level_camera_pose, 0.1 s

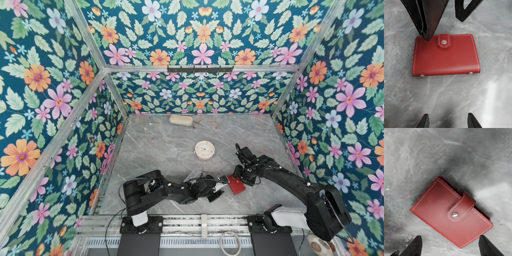R 255 839 313, -11 99 11, 90 15 -42, 60. L 147 861 268, 73 62 28, 36 0 -93, 41. Camera 911, 0 78 62, 100 0 0
R564710328489599511590515458060 L537715317573562528536500407041

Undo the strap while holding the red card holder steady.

R565710327489599506587512452059 L540713319576554535542500409040
